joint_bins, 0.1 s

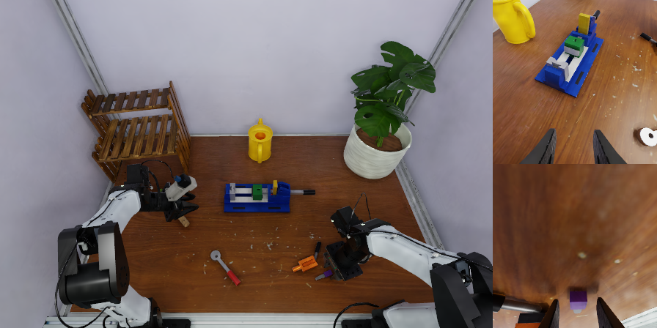R joints 19 78 35 -46 -15 88, 162 -202 20, -9 24 -97, -93 -37 -1, 36. L joints 9 92 57 -35 54 66, 341 222 129, 32 -76 -56, -92 -39 1, 37. Camera -108 43 882, 63 1 -78, 0 -100 -1

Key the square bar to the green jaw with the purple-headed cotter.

128 128 128 128 128 128 101 128 128 128 128 128 128 102
